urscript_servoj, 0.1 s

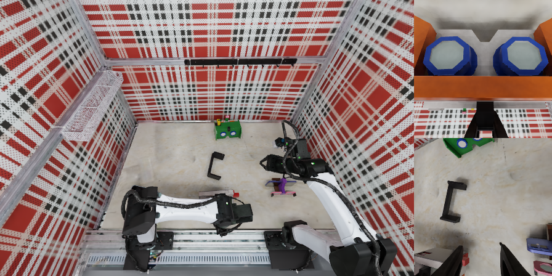R joints 7 62 58 -50 -17 18, 275 -218 209, 51 35 -78, 2 -92 -40, 39. L joints -83 99 72 -62 -40 93, 144 8 127, 63 5 -77, -7 100 1, 16. Camera -122 51 885, 63 0 -77, 0 -100 0
servoj([0.1305, 1.0753, 1.0099, -0.8763, -0.2881, 0.3202]) # right
rq_move(151) # right
servoj([-1.4549, 1.7232, 1.2591, -1.0829, -0.6930, 1.6225]) # left
rq_move(213) # left

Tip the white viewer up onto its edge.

rq_move(152) # right
servoj([-1.4546, 1.7135, 1.2611, -1.0901, -0.7015, 1.6211]) # left
rq_move(255) # left
